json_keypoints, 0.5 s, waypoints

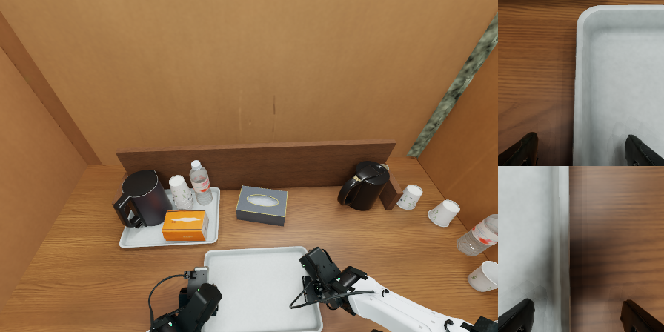R 186 -167 31, 31 -2 -95, 1 -100 2, 54. L 196 182 26, 71 1 -70, 2 -100 0, 54. Camera -43 31 820, 69 0 -73, -2 -100 -2
{"right": {"points": [149.6, -164.6, 145.1, 185.9, -130.3, 29.9, 186.7, -203.9, 31.8]}, "left": {"points": [110.3, 180.9, 109.7, 196.5, 145.5, 25.6, 195.2, 219.1, 25.5]}}

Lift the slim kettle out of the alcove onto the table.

{"right": {"points": [160.9, -184.1, 191.7, 211.4, -141.5, 84.8, 214.8, -215.6, 82.7]}, "left": {"points": [114.0, 176.4, 146.6, 202.6, 138.7, 66.0, 201.3, 213.0, 64.1]}}
